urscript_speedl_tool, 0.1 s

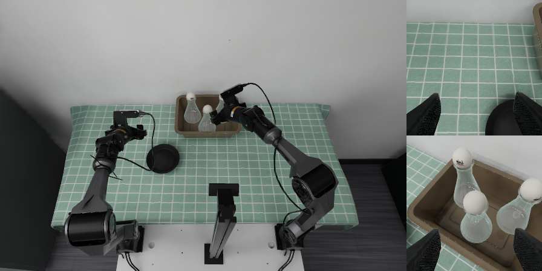R 67 768 586, -39 67 63, 85 0 52, 69. L -276 799 521, 1 71 71, 100 -2 1, 68. Camera 1013, 0 85 52, 100 0 0

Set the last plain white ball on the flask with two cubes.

speedl(in_tool([0.007, -0.001, 0.007, 0.00, 0.00, 0.00]), a=5) # right
rq_move(78) # right
speedl(in_tool([0.000, 0.000, 0.000, 0.00, 0.00, 0.00]), a=5) # left
rq_move(79) # left
